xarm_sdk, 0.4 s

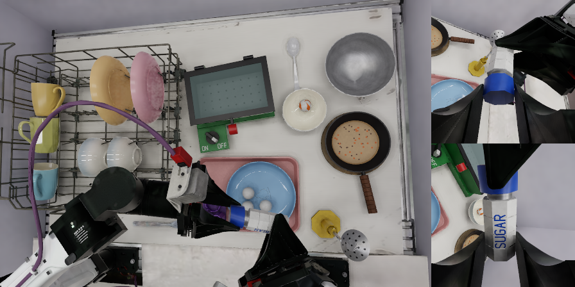R 184 -208 361, 83 41 -38, 51 -28 81, 34. L 206 -139 379, -11 -97 -22, -86 -2 51, 36. Camera 288 -206 876, 8 19 -98, 0 -98 -19
right.set_servo_cartesian([184.2, -208.0, 360.5, 115.3, -26.2, 104.5])
right.set_gripper_position(323)
left.set_servo_cartesian([205.9, -139.0, 378.9, 113.2, -56.0, -26.3])
left.set_gripper_position(345)

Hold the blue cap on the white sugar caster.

right.set_servo_cartesian([193.8, -197.6, 353.7, 112.5, -27.0, 110.5])
right.set_gripper_position(0)
left.set_servo_cartesian([208.1, -139.7, 372.8, 114.2, -54.7, -26.8])
left.set_gripper_position(0)
